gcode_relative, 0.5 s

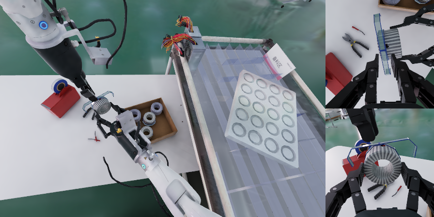R 425 125 196, 78 61 -13, 59 -79 -16, 62. L 443 153 251, 1 -12 -99, -89 -45 4, 21. Camera 147 -4 717, 46 -18 -87, -9 -98 15

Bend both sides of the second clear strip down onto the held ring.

T1 G91 G1 X0.0 Y0.0 Z0.0 A0.0 B0.0 C0.0 S45.0
T2 G91 G1 X8.7 Y-10.9 Z-2.1 A5.5 B1.1 C-7.2 S26.2
